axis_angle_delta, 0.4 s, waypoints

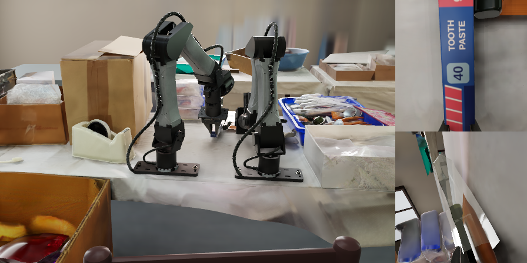R 373 -63 39, 90 28 -34, -36 3 -93, 1. L 261 27 34, 30 -2 -95, -13 -99 -2, 18. Camera -990 -52 517, 93 10 -36, 11 -99 0

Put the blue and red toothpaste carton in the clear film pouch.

right gripper: 0.0
left position: 3.4 -0.7 -0.4; rotation: -0.79 -0.40 -0.45 2.0; gripper: 1.3
